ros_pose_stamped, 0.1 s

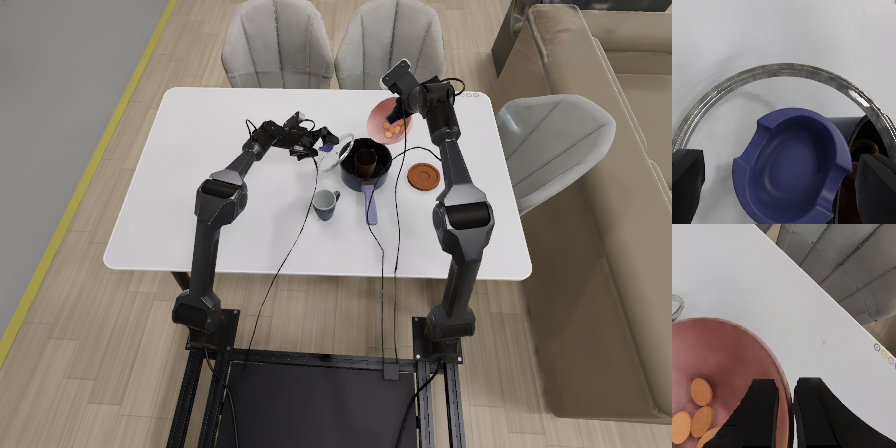R 539 -189 295, 71 14 -69, 54 -74 40, 7. L 557 29 87, 38 -68 -63, -5 -69 72, 79. Camera -193 -46 955, 48 3 -88, 4 -100 -1
right_pose: {position: {x: 0.5385, y: -0.1895, z: 0.2955}, orientation: {x: 0.849, y: 0.351, z: 0.388, w: 0.076}}
right_gripper: {position: 0.0067}
left_pose: {position: {x: 0.5569, y: 0.0287, z: 0.0870}, orientation: {x: 0.901, y: 0.056, z: 0.188, w: 0.387}}
left_gripper: {position: 0.0794}

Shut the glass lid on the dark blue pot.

right_pose: {position: {x: 0.5385, y: -0.1895, z: 0.2956}, orientation: {x: 0.849, y: 0.351, z: 0.388, w: 0.076}}
right_gripper: {position: 0.0004}
left_pose: {position: {x: 0.5634, y: 0.0216, z: 0.0868}, orientation: {x: 0.899, y: 0.055, z: 0.207, w: 0.382}}
left_gripper: {position: 0.0800}
